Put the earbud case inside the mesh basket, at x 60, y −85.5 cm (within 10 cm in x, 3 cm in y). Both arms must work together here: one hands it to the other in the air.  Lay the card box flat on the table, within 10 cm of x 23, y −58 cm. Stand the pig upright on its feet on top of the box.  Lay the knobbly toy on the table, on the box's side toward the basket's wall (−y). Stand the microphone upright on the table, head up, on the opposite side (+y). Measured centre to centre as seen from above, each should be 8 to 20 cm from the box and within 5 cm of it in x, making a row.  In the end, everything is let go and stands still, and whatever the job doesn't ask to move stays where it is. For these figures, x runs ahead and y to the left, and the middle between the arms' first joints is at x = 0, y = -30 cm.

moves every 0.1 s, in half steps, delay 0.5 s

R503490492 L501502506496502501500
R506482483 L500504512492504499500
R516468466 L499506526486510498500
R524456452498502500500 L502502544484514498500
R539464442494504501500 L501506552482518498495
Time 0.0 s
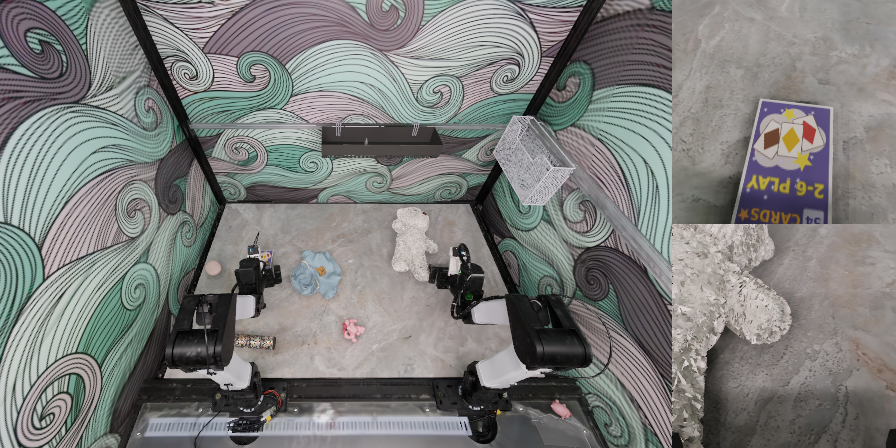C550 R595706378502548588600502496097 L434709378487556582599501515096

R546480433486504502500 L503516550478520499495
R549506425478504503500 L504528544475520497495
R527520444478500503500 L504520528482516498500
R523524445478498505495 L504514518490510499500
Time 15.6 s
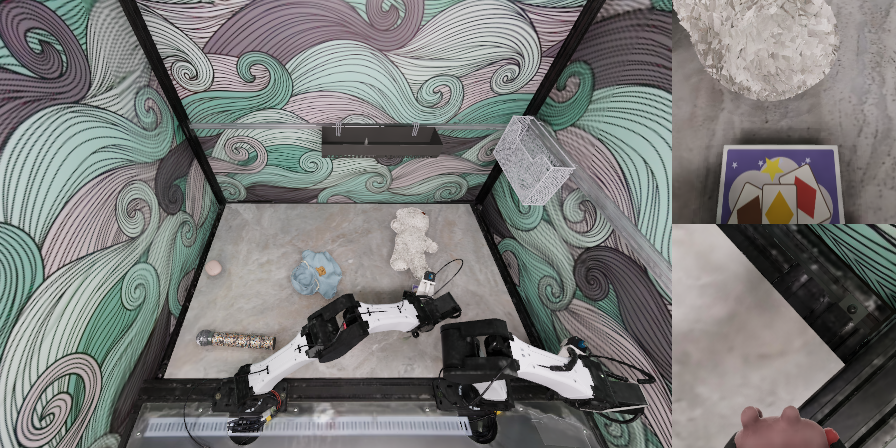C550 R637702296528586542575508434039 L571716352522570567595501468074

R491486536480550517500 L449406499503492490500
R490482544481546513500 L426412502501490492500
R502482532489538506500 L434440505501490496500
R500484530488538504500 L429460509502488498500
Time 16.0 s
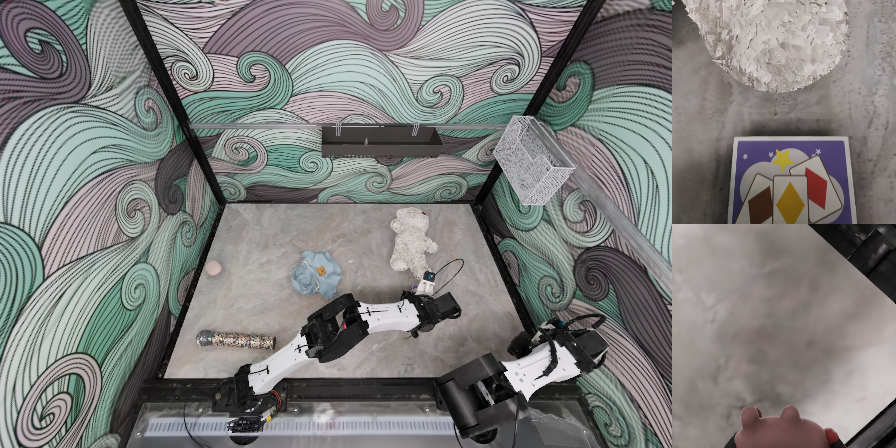C550 R627704307515593533567515427039 L569716351519572566595504468074

R493484535489534506500 L413474515500486500500
R482480551489530510500 L395476518500484500500
R493482541491528505500 L420466519503486496500
R489484538491530507500 L426456520505486491500
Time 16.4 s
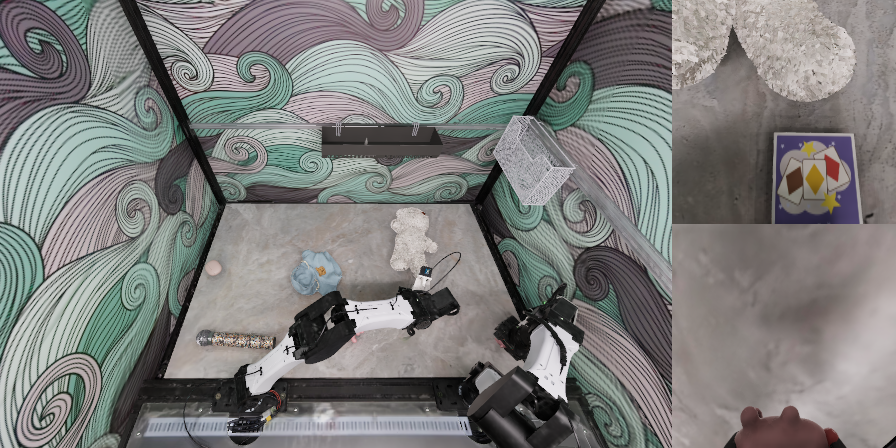C550 R619705313503598522554517417039 L564705350521571567595501469074

R481484541491528509500 L424462518507488491500
R472484550489528511500 L407470516505486495500
R481486543493524509500 L423472516505488495500
R477488541493524509500 L426470520505486493500
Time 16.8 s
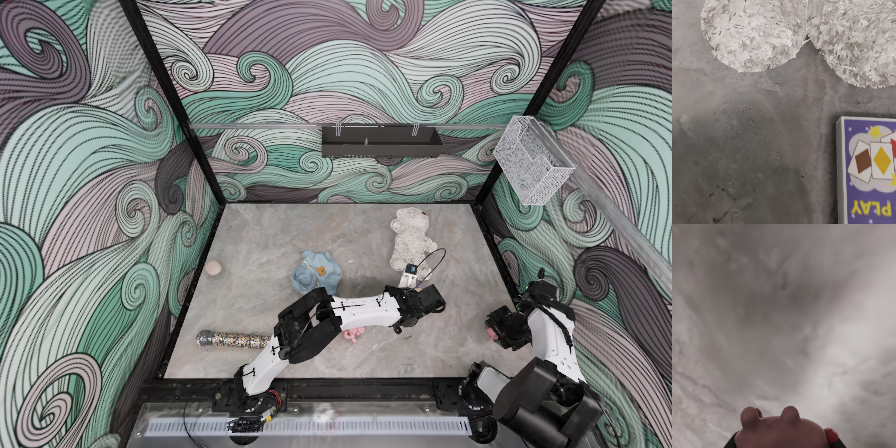C550 R614705319496599514542515411039 L552703350515573566597504474074

R473486542491524511500 L421474516505486493500
R462486547490524515500 L405478515503486496500
R473488540493520511500 L421478514505488495500
R470488536491522511500 L423480514505488495500
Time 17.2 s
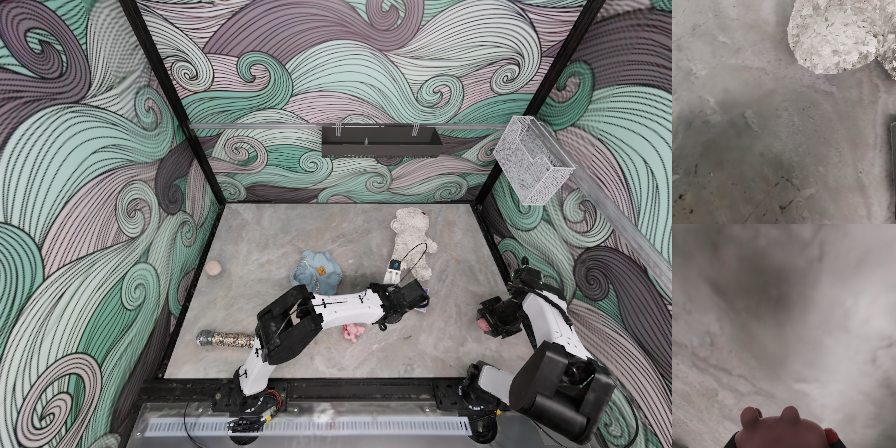C550 R609704325489599509532512406039 L540700352512573567598503479074

R465488537492522513500 L421484514505488495500
R455488544490522517500 L407490512504486497500
R467490537492520513500 L423488512504488497500
R464490535490520513500 L425486512504490497500
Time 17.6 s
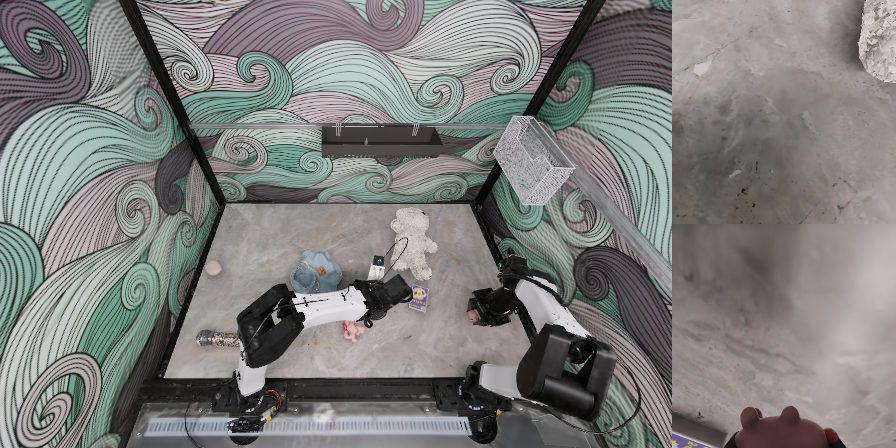C550 R603703330481598505522509403039 L528698354508573568599503485074

R460488536490520515500 L421490510504492497500
R451488539488522518500 L406496508502490500500
R462490531492518513500 L424496508502492498500
R460490534490520513500 L430496507502494498500
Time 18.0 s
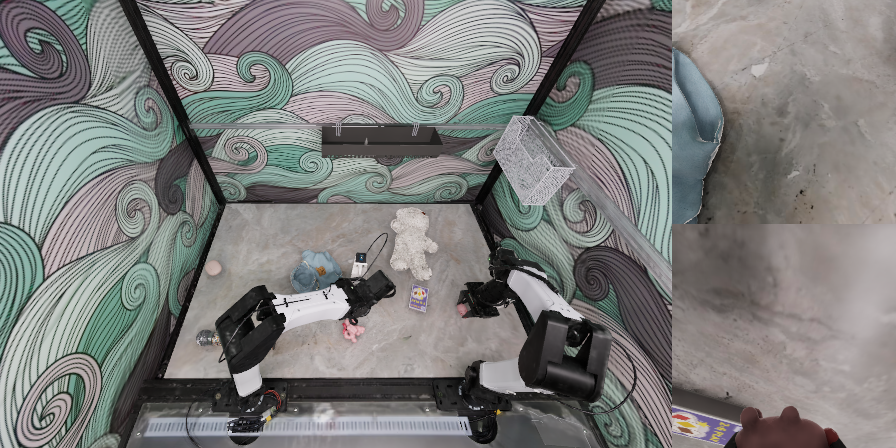C550 R596703335472596502513506401039 L516697356504572569600502493074

R457490538490520515500 L428500505502496498500
R447490545490522519500 L414504503500494498500
R459492538492518515500 L430502505
R463492541496520515500 L436500504502496498500
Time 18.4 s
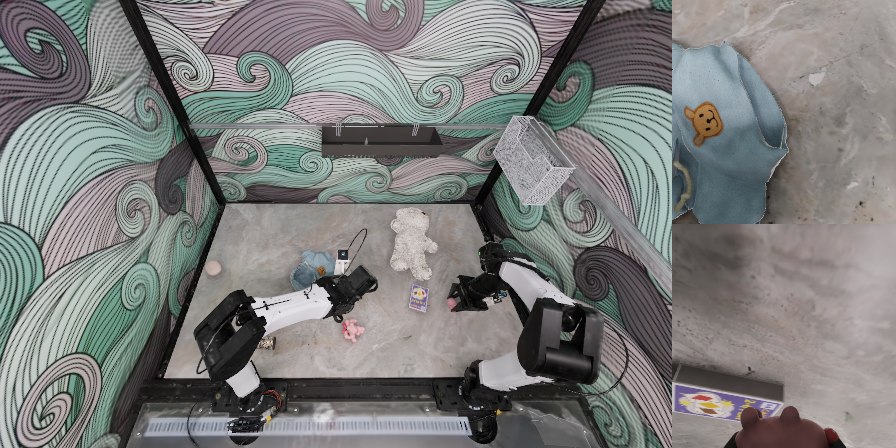C550 R589702339463593500504501400039 L503695358499571570600502500074

R464492547498520514500 L432504505500496498500
R458492552498522516500 L416508505500494498500
R468492547500518514500 L432504503
R475498544501512510500 L438504502502498498505
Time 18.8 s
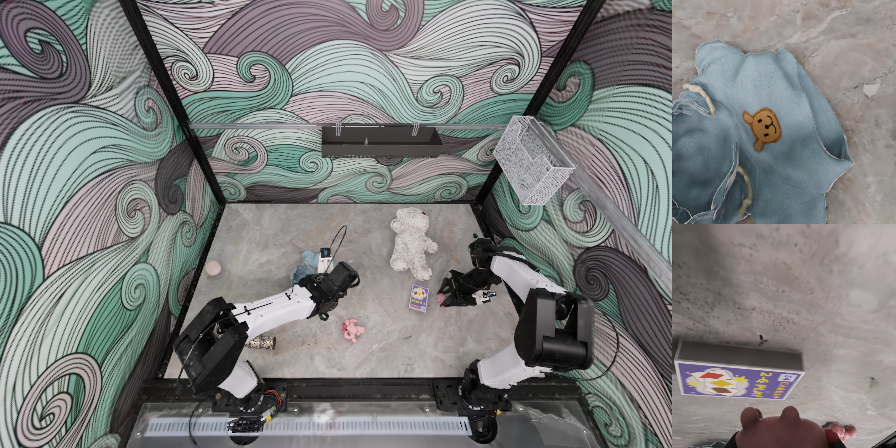C550 R581702343454589497495495400039 L491695359495571570600502506074

R481504543505508505500 L436504504502498498505
R481510543507506505500 L422508504500496498500
R485508536506504503500 L436506504
R492512527 L440506504502500498500
